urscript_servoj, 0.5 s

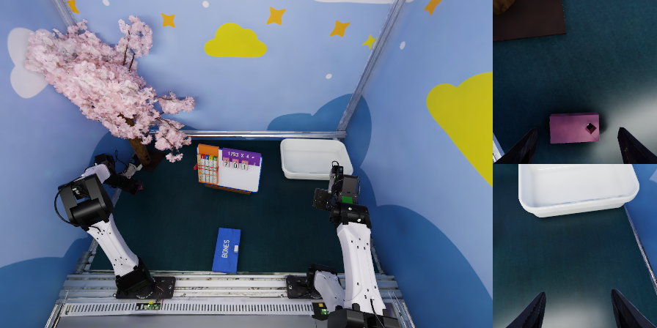R joints -10 54 54 -49 1 1, 264 -356 212, 65 -13 -75, -20 -98 0, 63. L joints 29 124 90 -41 21 52, 432 477 24, 37 -20 -91, -44 -90 2, 79. Camera -135 -51 894, 63 -1 -78, 0 -100 1
servoj([-0.1704, 0.9426, 0.9476, -0.8568, 0.0185, 0.0108]) # right
rq_move(88) # right
servoj([0.5017, 2.1689, 1.5649, -0.7222, 0.3630, 0.9035]) # left
rq_move(47) # left

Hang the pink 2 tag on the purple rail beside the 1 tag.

rq_move(86) # right
servoj([0.4948, 2.1743, 1.5424, -0.6755, 0.3402, 0.8740]) # left
rq_move(44) # left
